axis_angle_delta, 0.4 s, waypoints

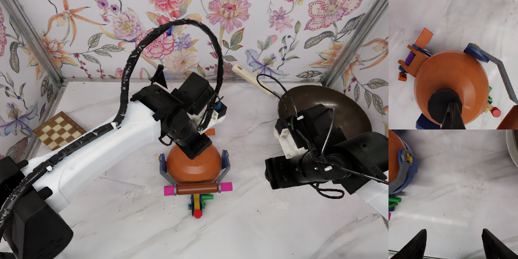R 248 -215 180, 34 6 -94, 18 -98 0, 70. L 332 -7 166, 23 -29 -93, -79 -62 0, 0. Camera 8 8 696, 58 -1 -81, 0 -100 1

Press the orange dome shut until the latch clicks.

right position: 0.0 0.0 0.0; rotation: 0.63 0.07 0.77 0.1; gripper: 7.1
left position: -0.7 0.7 -1.4; rotation: 0.69 0.67 0.26 3.6
